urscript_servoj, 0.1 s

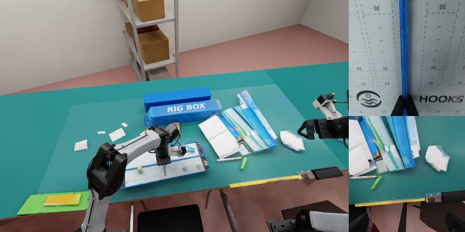R joints -13 76 98 -84 -7 -11, 274 -443 323, 47 1 -88, -1 -100 -2, 95. L joints -40 126 97 -62 0 41, 322 134 43, 0 1 -100, -99 -15 -1, 6. Camera -66 78 848, 65 -1 -76, -5 -100 -3
servoj([-0.2268, 1.3302, 1.7150, -1.4716, -0.1164, -0.1857]) # right
rq_move(0) # right
servoj([-0.6905, 2.1945, 1.6989, -1.0810, -0.0063, 0.7210]) # left
rq_move(239) # left

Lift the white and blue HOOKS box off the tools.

servoj([-0.6993, 2.2386, 1.6710, -1.0194, -0.0186, 0.7014]) # left
rq_move(255) # left
